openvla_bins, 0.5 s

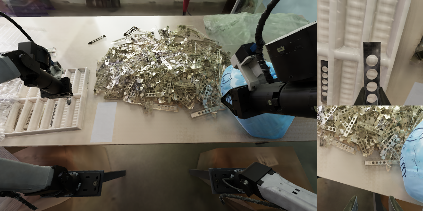R 197 -20 349, -14 -6 99, 96 -26 12, 40. L -393 -47 566, -7 25 97, 96 -24 14, 17. Camera 568, 0 -42 -91

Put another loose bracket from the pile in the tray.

128 128 128 128 128 128 111 107 160 124 128 132 142 6
